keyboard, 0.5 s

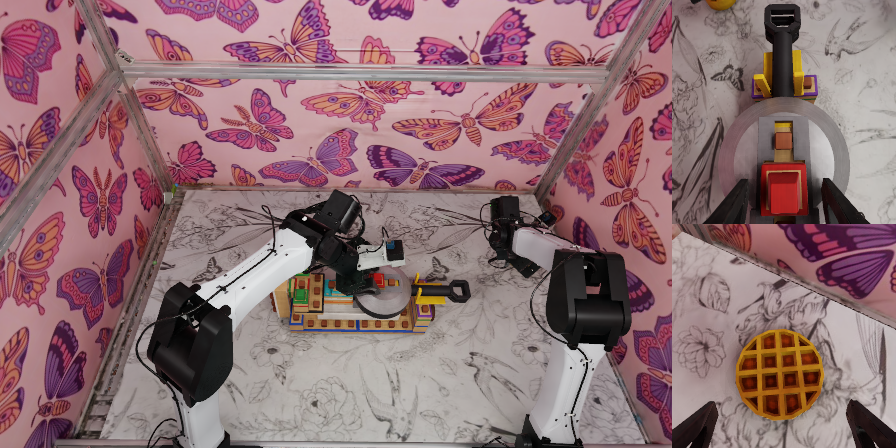R 498 821 590, 61 71 34, 49 -1 -87, 93. L 91 700 432, 64 77 5, -3 9 -100, 53. Camera 879, 1 77 64, 100 -1 0

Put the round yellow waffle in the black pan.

R> f1 L> x10
